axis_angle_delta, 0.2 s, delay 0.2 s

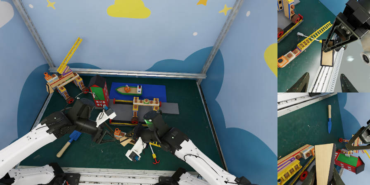R 159 -44 220, 15 78 -61, 30 56 78, 23. L 152 29 251, -4 -80 -60, -78 -35 52, 54. Camera -115 -76 901, 62 -1 -78, 3 -100 3

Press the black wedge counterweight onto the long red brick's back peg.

right position: 0.1 0.1 0.1; rotation: 0.85 -0.53 -0.07 0.5; gripper: 0.0
left position: -0.3 -1.9 -1.6; rotation: -0.76 -0.33 -0.57 2.1; gripper: 5.4
